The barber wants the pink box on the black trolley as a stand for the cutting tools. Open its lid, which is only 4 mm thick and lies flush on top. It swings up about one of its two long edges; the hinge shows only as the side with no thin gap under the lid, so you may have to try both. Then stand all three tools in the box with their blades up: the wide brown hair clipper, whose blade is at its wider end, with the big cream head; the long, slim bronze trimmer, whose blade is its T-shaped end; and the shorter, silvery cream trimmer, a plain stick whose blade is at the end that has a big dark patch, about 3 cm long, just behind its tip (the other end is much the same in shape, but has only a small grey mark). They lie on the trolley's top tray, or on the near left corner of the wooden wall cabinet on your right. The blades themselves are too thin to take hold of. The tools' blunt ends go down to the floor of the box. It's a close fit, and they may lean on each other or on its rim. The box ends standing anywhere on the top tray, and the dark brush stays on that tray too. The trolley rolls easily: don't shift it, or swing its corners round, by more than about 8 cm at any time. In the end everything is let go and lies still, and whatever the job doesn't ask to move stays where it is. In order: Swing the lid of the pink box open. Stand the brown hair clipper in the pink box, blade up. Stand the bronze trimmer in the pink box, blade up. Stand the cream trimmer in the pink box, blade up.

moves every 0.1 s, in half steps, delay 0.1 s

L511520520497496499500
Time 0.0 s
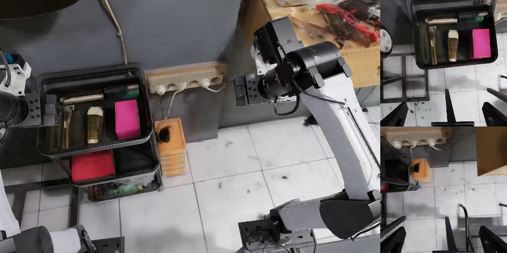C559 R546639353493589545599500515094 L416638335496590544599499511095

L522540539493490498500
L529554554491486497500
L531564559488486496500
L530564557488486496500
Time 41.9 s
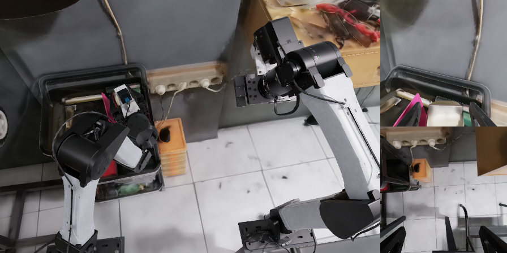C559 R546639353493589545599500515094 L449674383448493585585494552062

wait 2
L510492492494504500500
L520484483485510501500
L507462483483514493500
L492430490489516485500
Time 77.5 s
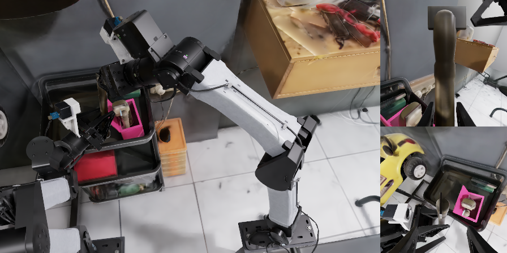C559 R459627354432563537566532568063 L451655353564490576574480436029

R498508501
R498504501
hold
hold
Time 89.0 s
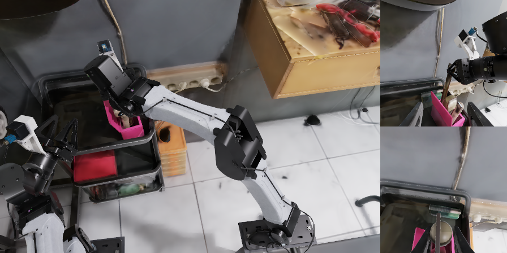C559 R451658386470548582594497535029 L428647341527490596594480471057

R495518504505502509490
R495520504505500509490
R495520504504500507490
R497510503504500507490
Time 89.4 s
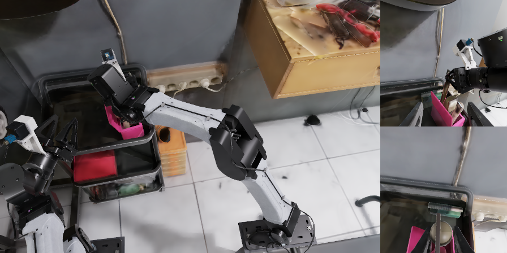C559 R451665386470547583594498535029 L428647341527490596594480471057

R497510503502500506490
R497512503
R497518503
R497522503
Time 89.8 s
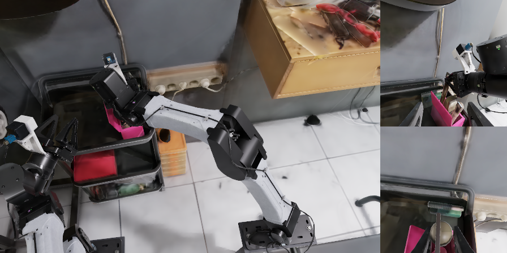C559 R451667386470546583594499534029 L428647341527490596594480471057

R499524503
R499526503498500501490
R501528502
R501530502
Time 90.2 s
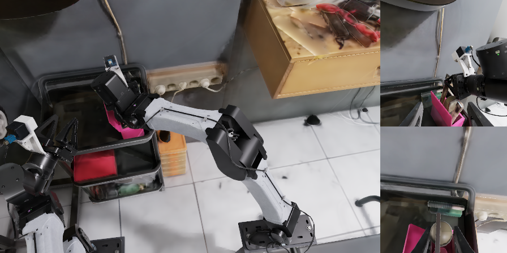C559 R451669386470546584594499534029 L428647341527490596594480471057

R501530502
R501528502
R501526502
R501524502
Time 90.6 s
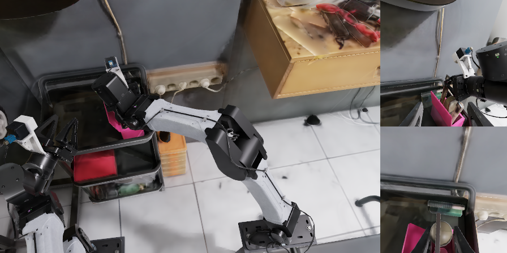C559 R451670386470545584594500534029 L428647341527490596594480471057

R501522502
R501522502
R499522503
R498520501
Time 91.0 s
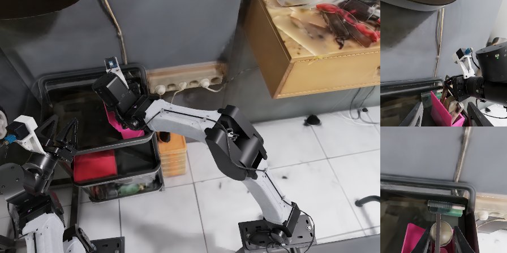C559 R451670386470545584594500534029 L428647341527490596594480471057

R498520501
R497518499
R497518499
R497518499
R497516499
R497516499
R497514499
R500506500
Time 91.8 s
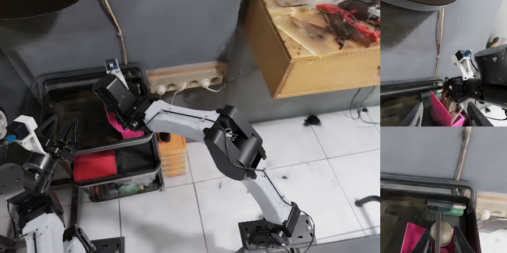C559 R450672386470546584594500534029 L428647341527490596594480471057

R502496499
R502494499
R502494499
R502494499
R502494499
R501494497
R502494499
R502494499
R502496499
R501496497499498498520
R502496499499500498520
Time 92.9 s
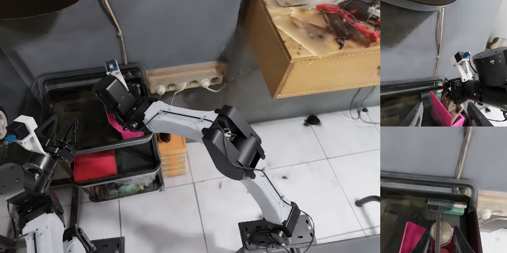C559 R450673386470546583594500534029 L428647341527490596594480471057

R502496499499500498518
R499486503
R497482505506500504500
R495480504506500504500
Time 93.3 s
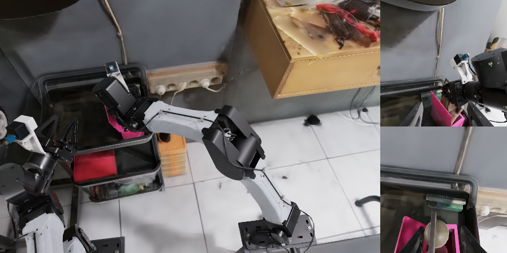C559 R451675385471549582594498535047 L428647341527490596594480471057

R496480506504500505500
R495482504504502505500
R510472486500502500500
R522464465494502496500
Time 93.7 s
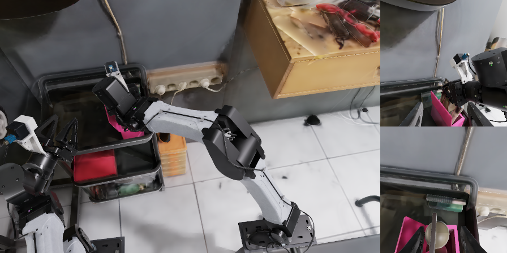C559 R451675385470549582594497535047 L428647341527490596594480471057

R541456446486504490500
R552450430478502486500
R563446418471502484500
R570450413465504482500
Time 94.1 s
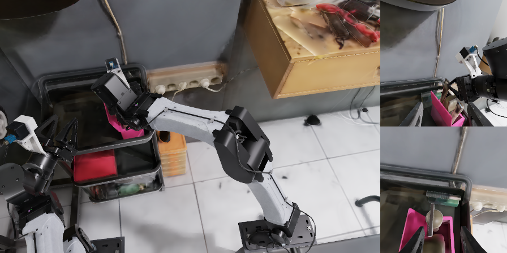C559 R455667380472554580593496535047 L428647341527490596594480471057

R560438423469502489500
R549426433473502496500
R536454450480500496500
R524482465485500494500
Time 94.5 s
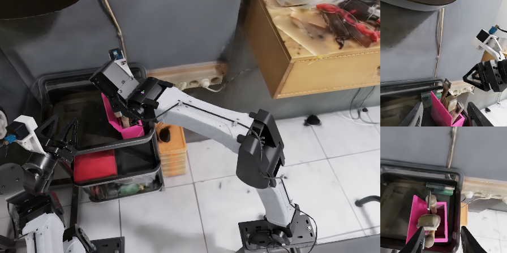C559 R461654371473562574594499535047 L428647341527490596594480471057

R519512475489500491500
R514522478491500492500
R509516482492500494500
R507514483492500496500
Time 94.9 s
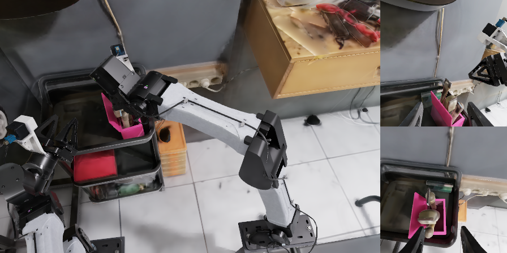C559 R463652369474564572594499535047 L428647341527490596594480471057

R506512487494500496500
R504506492
R503502497
hold
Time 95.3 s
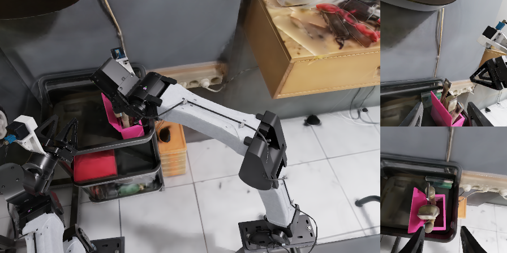C559 R464653368475567570594498535047 L428647341527490596594480471057

hold
hold
hold
hold
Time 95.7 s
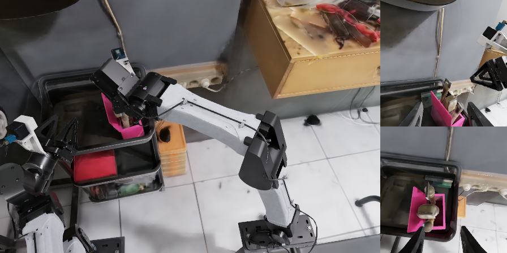C559 R464654368475567570594498535047 L428647341527490596594480471057

hold
hold
hold
hold
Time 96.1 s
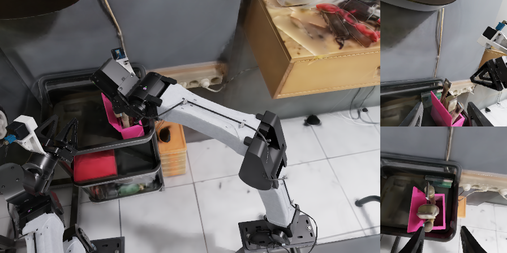C559 R464654368475567570594498535047 L428647341527490596594480471057

hold
hold
hold
hold
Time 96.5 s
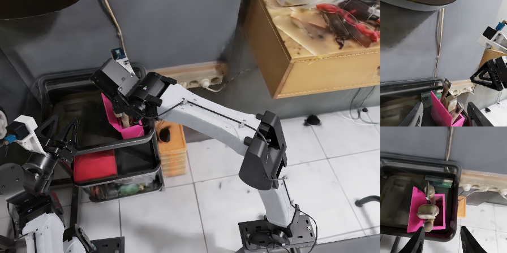C559 R464654368475567570594498535047 L428647341527490596594480471057

done
